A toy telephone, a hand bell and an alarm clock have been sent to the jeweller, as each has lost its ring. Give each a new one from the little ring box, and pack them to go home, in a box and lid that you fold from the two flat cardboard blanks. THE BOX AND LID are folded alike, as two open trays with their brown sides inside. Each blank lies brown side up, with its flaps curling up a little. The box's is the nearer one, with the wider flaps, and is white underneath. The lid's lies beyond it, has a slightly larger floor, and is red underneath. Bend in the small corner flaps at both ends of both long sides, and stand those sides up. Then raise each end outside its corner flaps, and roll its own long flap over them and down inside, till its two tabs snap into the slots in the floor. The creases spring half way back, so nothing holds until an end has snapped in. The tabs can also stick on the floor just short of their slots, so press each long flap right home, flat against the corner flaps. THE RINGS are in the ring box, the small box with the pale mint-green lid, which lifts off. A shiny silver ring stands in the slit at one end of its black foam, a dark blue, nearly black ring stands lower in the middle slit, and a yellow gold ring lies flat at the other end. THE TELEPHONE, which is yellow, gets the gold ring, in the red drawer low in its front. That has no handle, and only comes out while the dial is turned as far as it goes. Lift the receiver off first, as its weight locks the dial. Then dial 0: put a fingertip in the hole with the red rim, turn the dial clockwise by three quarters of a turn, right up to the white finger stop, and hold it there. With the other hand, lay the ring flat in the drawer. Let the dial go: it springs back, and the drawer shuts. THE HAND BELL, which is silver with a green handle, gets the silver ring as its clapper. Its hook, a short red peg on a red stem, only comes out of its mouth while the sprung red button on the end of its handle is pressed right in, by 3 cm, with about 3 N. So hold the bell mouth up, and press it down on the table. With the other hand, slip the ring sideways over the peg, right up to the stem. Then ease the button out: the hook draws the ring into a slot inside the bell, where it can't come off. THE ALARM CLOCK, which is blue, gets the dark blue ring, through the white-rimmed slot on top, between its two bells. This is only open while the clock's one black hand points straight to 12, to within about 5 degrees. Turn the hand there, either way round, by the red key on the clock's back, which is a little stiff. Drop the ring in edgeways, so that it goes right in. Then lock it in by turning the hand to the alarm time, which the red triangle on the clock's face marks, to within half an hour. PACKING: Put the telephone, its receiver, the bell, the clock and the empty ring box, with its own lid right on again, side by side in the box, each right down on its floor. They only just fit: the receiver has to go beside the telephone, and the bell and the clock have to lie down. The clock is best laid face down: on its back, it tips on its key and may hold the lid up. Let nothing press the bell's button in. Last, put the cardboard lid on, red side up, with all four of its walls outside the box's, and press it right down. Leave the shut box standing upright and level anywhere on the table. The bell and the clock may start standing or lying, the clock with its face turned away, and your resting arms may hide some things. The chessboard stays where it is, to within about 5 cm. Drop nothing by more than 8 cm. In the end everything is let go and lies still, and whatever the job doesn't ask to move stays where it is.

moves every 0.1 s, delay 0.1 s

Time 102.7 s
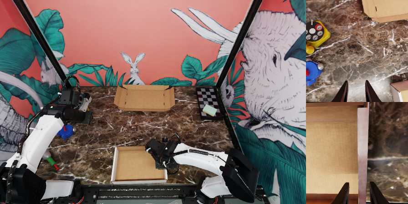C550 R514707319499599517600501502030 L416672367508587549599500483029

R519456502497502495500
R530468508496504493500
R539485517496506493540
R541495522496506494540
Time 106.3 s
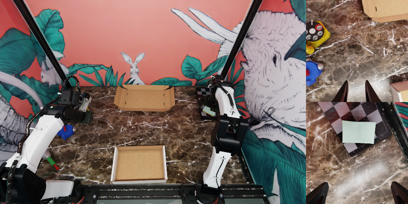C550 R583686388513598517584499446095 L416672367508587549599500483029

R522510524498504503500
R521512520498505503500
R514514510496503504500
R509518506496502504500
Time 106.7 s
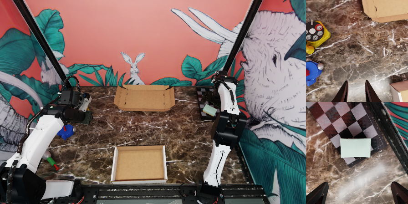C550 R589685395514597518582499443095 L416672367508587549599500483029

R507520505497502504500
R507523506497502504500
R508522508498502503500
R507521509498502503500
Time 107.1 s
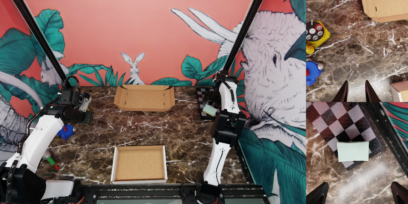C550 R592687397513598516581498442095 L416672367508587549599500483029

R507520508499502503500
R507519508499502503500
R508519508499502503500
R507518508499502503500
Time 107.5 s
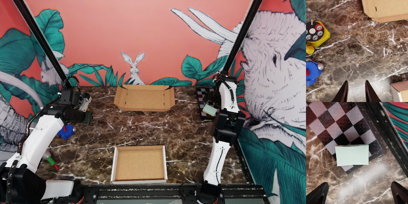C550 R593689398513598515581498441095 L416672367508587549599500483029

R505517506499502503500
R503515504499501503500
R502514503499501503500
R502514503499501503500
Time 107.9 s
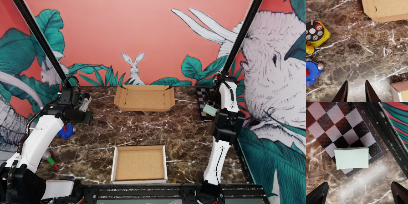C550 R594690399513598515580498440095 L416672367508587549599500483029

R503514503499501503500
R503514503499501503500
R502514503499501503500
R502514503499501503500
R502514503499501503500
R502514503499501503500
R502514503499501503500
R502513503
R502509503
R501504502
hold
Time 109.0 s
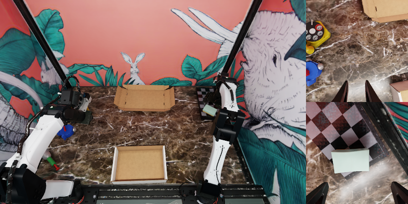C550 R594693399511598513580499439095 L416672367508587549599500483029

hold
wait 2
R498499503500498500500
R497500506
R496499508500496500500
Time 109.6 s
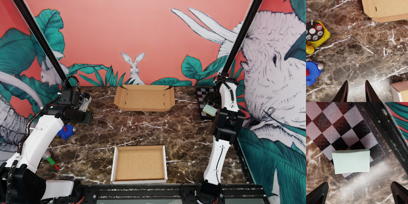C550 R594693400511598514580500439095 L416672367508587549599500483029

R494500508499496500500
R493500506498495500500
R492500505498495500500
R491501502497495500500
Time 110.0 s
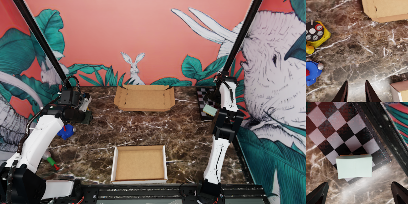C550 R595693403511598516580501440095 L416672367508587549599500483029

R492501499497495500500
R493501498497496500500
R494500497498496500500
R494500498498496500500
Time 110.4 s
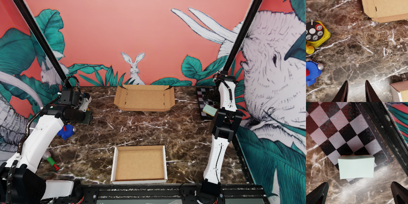C550 R595693404511598515581500441095 L416672367508587549599500483029

R494500498498496500500
R494500498498497500500
R495500498498497500500
R495500499498497500500
R495500499499497500500
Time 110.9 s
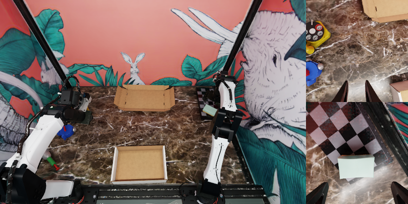C550 R594693404511598515581500441095 L416672367508587549599500483029

R495500499499497500500
R495501499499497500500
R495501499499497500500
R494511500499496500500
R494519502499496500500
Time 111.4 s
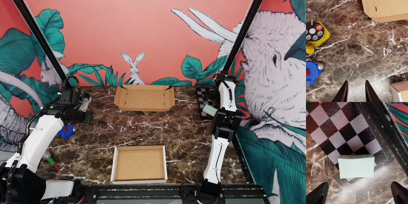C550 R594693404511598515581500441095 L416672367508587549599500483029

R494518502499496500500
R495512506502496499500
R496510508503496499500
R496512506502496499500
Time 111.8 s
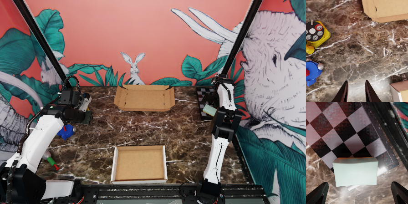C550 R594700404510599513581500441095 L416672367508587549599500483029

R495505505502496499500
R496504505502496499500
R496504504501496499500
R496506503500496499500
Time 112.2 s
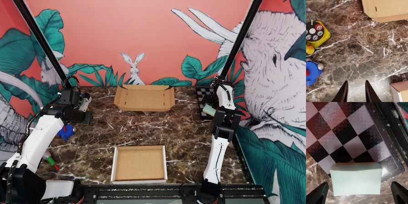C550 R595704405510598514581500442095 L416672367508587549599500483029

R496507503500496499500
R496510502499497500500
R495512501499497500500
R495510500499497500500
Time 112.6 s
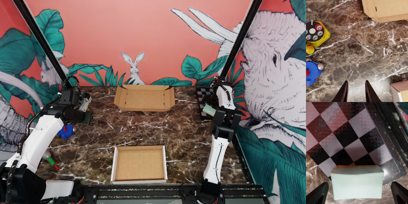C550 R595704406510598516582501442095 L416672367508587549599500483029

R495509499498497500500
R495505500499497500500
R495504500499497500500
R495504500499497500500
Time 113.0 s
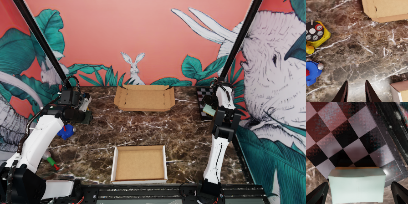C550 R595706406510598516582501442095 L416672367508587549599500483029

R495504500499497500500
R495504499499497500500
R495504499498497500500
R495504499498497500500
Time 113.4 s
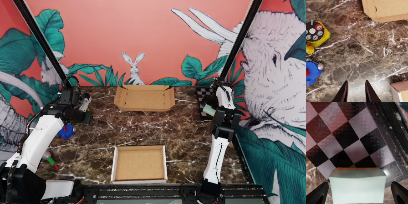C550 R595706406510598516582501442095 L416672367508587549599500483029

R495503499498497500500
R495503499498497500500
R495503499498497500500
R495503499498497500500
R494504498498497500500
R493503498499497500500
R495502498
R498501498
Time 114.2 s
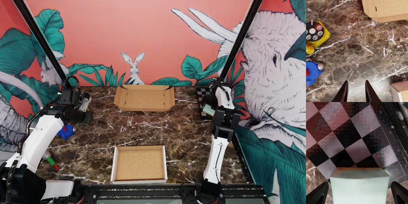C550 R594707406510598515582500443095 L416672367508587549599500483029

hold
hold
hold
hold
hold
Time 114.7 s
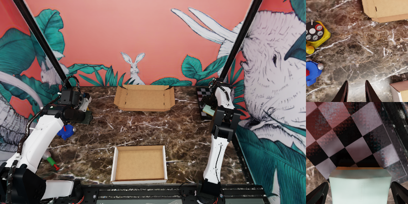C550 R594707406510598515583500444095 L416672367508587549599500483029

hold
hold
hold
R500497501
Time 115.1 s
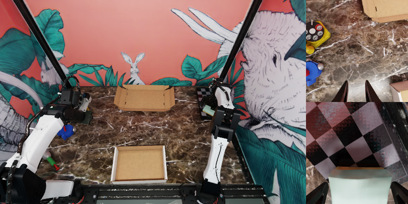C550 R594708405510598514583500444095 L416672367508587549599500483029

R500497501
R500497501
R500497501
R500497501
R500497501500500499476
R500497501500500499476
R500497501500500499487
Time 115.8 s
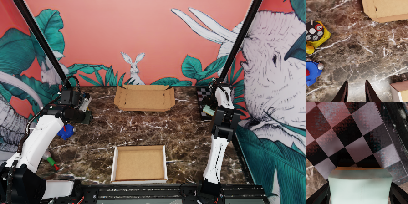C550 R594708405510598514583500445082 L416672367508587549599500483029

R500497501500500499492
R500497501500500499493
R500497501500500499493
R500497501
R501498500
